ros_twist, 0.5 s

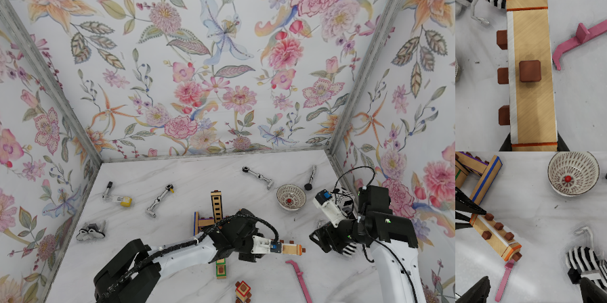R 241 -311 198, 45 28 -85, 45 -89 -5, 82. L 259 -152 63, 13 -69 -72, -91 20 -36, 31. Camera -60 -28 866, 70 -3 -72, -6 -100 -2

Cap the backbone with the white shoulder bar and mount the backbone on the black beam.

right_twist: {linear: {x: -0.031, y: 0.089, z: 0.057}, angular: {x: 0.26, y: 0.14, z: 0.09}}
right_gripper: {position: 0.083}
left_twist: {linear: {x: 0.000, y: 0.019, z: 0.031}, angular: {x: -0.14, y: -0.23, z: -0.23}}
left_gripper: {position: 0.000}
